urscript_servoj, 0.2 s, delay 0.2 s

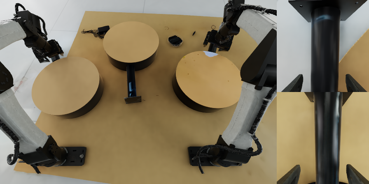R joints -9 137 120 -55 5 14, 532 -413 57, 30 -14 -94, -42 -91 0, 75. L joints 13 126 101 -47 -6 -18, 479 444 52, 27 18 -95, 54 -84 0, 71. Camera 31 -14 572, 41 1 -91, 0 -100 -1
servoj([-0.1615, 2.3933, 2.0957, -0.9535, 0.0910, 0.2507]) # right
rq_move(51) # right
servoj([0.2325, 2.2011, 1.7557, -0.8141, -0.1099, -0.3221]) # left
rq_move(62) # left

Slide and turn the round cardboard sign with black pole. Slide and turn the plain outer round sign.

servoj([-0.1680, 2.4078, 2.0426, -0.8876, 0.0877, 0.2450]) # right
rq_move(83) # right
servoj([0.2331, 2.2183, 1.7089, -0.7494, -0.1041, -0.3051]) # left
rq_move(82) # left
